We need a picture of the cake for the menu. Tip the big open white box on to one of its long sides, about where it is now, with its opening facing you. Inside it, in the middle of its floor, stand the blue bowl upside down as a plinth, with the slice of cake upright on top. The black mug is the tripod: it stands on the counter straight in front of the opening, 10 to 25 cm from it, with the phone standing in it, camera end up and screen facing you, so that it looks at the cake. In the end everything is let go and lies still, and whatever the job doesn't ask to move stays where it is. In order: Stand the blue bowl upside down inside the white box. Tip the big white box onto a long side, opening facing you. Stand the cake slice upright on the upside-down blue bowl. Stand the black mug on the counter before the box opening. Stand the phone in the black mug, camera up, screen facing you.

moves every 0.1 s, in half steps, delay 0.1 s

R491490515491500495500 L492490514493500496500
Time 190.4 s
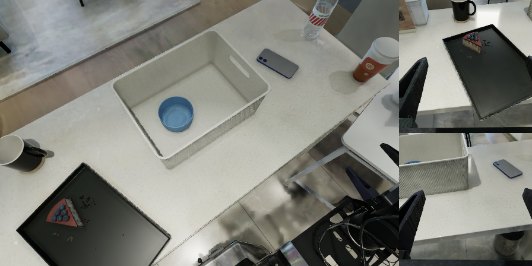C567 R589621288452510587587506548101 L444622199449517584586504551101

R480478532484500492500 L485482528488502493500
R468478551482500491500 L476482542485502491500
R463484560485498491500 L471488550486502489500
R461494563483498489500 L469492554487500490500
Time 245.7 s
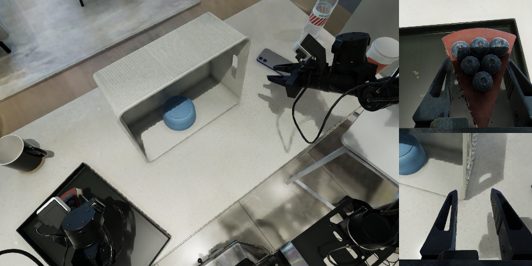C567 R551634352431550553560498580034 L422659269437552557567500574049

L575488520500522500500
L576490521500522500500
L575488520500522500500
L575486523500522500500
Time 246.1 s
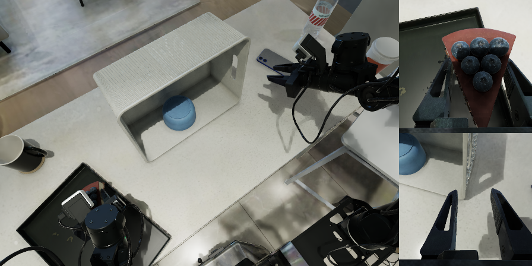C567 R551634352431550553560498580034 L436658273446553565577500564049

L573486522502522501500
L574486525503522499500
L574486525501522498500
L574486529503522499500
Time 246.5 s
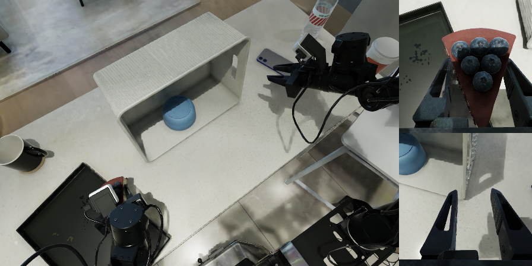C567 R551634352431550553560498580034 L450657277456554572586501552049

L573486534503522499500
L565490531501520498500
L561492538500520500500
L560492547502522501500
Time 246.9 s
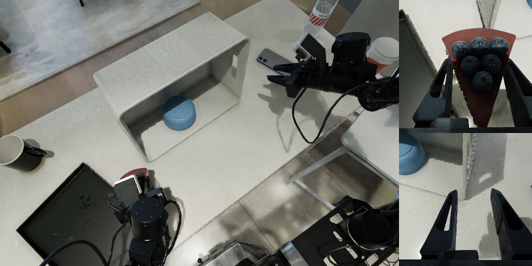C567 R551634352431550553560498580034 L463654283467553578592500539048

L552492542503518499500
L543496548503518499500
L541498559503520499500
L534498552503516499500
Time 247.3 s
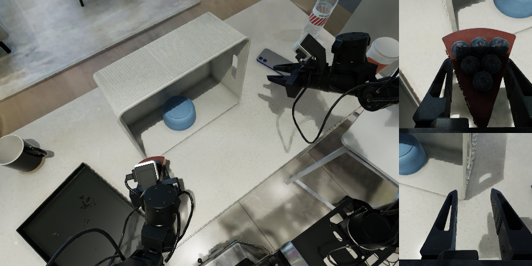C567 R551634352431550553560498580034 L473654292479553582597500525048

L525498555503514499500
L523498566503516499500
L520500566504514500500
L509500569504512500500
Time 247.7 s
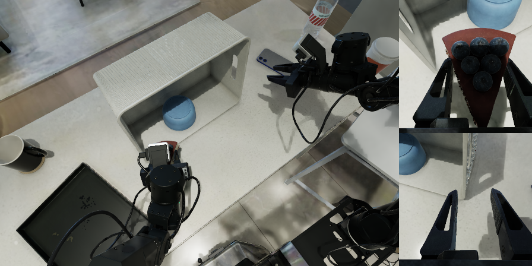C567 R551634352431550553560498580034 L480654303489552585599500513048

L509502574503514499500
L504502578504512500500
L503500579504512500500
L505502579504514500500
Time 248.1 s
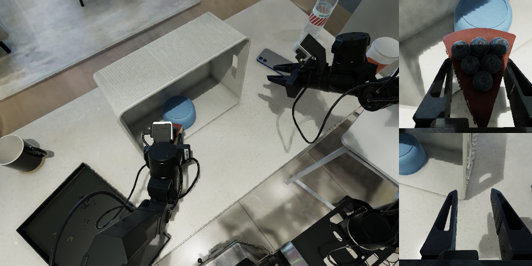C567 R551634352431550553560498580034 L482655317498551586600500503048

L504500573504512500500
L500498549504506500500
L501498540503506499500
L502498539503508499500
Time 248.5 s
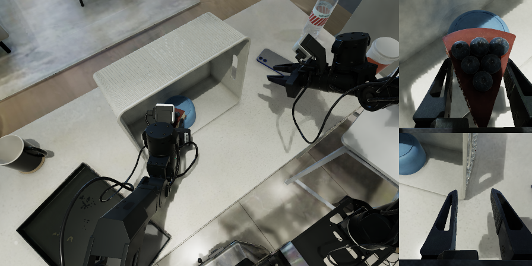C567 R551634352431550553560498580034 L483656328504550587600500495048

L500494538504506500500
L499498532503504499500
L500498526
L499498521503504499500
